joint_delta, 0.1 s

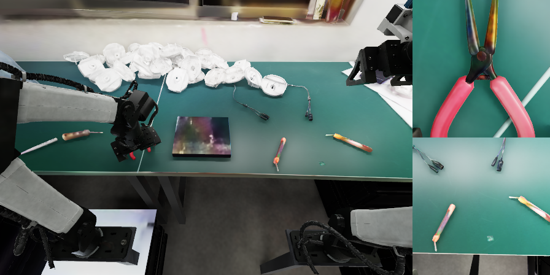R joints -13 76 98 -84 -6 -11, 271 -355 306, 49 -1 -87, -1 -100 0, 94. L joints -19 93 49 -36 -13 -52, 287 248 14, 22 15 -96, 56 -83 0, 94. Camera -88 3 547, 63 2 -78, 2 -100 -1

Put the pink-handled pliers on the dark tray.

L500498503490509499460
